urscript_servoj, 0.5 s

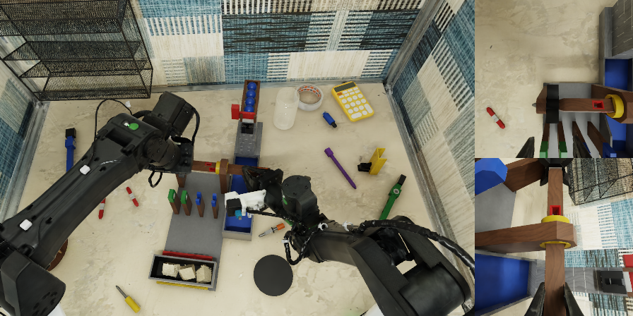R joints 27 98 31 53 -10 -77, 379 -81 110, 77 58 -27, 37 -6 93, 18. L joints -34 110 104 -64 -9 -23, 385 80 172, 35 -6 -93, -17 -99 0, 38. Camera 19 -46 827, 49 -2 -87, -5 -100 -1
servoj([0.4687, 1.7134, 0.5366, 0.9179, -0.1783, -1.3409]) # right
rq_move(207) # right
servoj([-0.5943, 1.9203, 1.8175, -1.1151, -0.1544, -0.4001]) # left
rq_move(151) # left

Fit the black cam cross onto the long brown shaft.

servoj([0.4677, 1.7164, 0.5367, 0.9226, -0.1805, -1.3409]) # right
rq_move(255) # right
servoj([-0.5965, 1.9083, 1.8133, -1.1194, -0.1642, -0.3999]) # left
